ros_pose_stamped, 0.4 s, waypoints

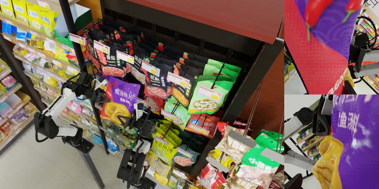R 190 -20 1312, 0 99 11, 85 6 -53, 83. L 213 89 1347, 24 -95 -21, -72 -33 62, 32. Camera -302 -446 2273, 54 33 -77, 52 -85 0
right_pose: {position: {x: 0.1905, y: -0.0198, z: 1.3116}, orientation: {x: -0.584, y: -0.323, z: -0.359, w: 0.653}}
right_gripper: {position: 0.0829}
left_pose: {position: {x: 0.2132, y: 0.0889, z: 1.3468}, orientation: {x: 0.741, y: -0.242, z: 0.338, w: 0.528}}
left_gripper: {position: 0.0317}

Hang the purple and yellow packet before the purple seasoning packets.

right_pose: {position: {x: 0.1957, y: -0.0186, z: 1.3064}, orientation: {x: -0.586, y: -0.302, z: -0.359, w: 0.661}}
right_gripper: {position: 0.0500}
left_pose: {position: {x: 0.2131, y: 0.0888, z: 1.3470}, orientation: {x: 0.740, y: -0.242, z: 0.338, w: 0.529}}
left_gripper: {position: 0.0016}
